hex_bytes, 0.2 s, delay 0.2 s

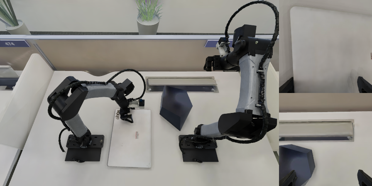R 363 526 458, 0 89 45, 100 0 -1, 93. L -45 803 332, 42 86 -28, -7 -28 -96, 93. Camera 831, 0 86 52, 100 0 0

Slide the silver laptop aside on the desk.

8008008008008008000008157247C98F37EB82F000
